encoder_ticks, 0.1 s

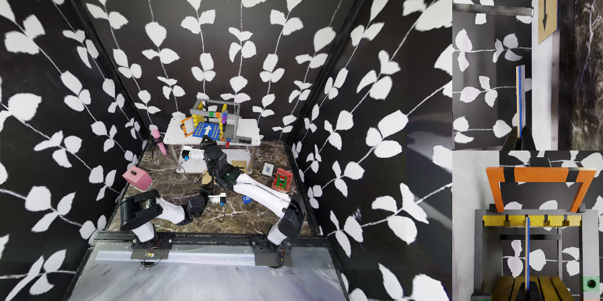R joints 56 91 84 8 38 -91, 357 37 415, 95 31 1, 0 -1 100, 3. L joints -64 98 25 63 -43 81, 273 16 129, 93 -34 -13, -14 -1 -99, 3. Camera -125 -57 908, 64 0 -77, 2 -100 2
2690,3082,3007,2137,2479,1015,3,1319,3166,2338,2766,1562,2965,3

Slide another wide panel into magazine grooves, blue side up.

2654,3103,3028,2133,2440,1016,1,1319,3166,2338,2766,1562,2965,0
